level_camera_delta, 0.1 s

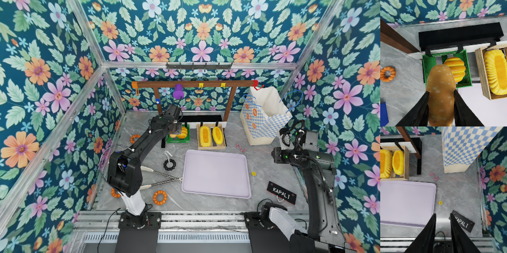R 406 644 359, 0 83 56, 100 1 0, 28. L -85 703 551, 5 82 57, 99 1 -11, 36. Camera 901, 1 78 63, 100 -1 0

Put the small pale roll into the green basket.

R500500500500500500500 L482529522500488499498
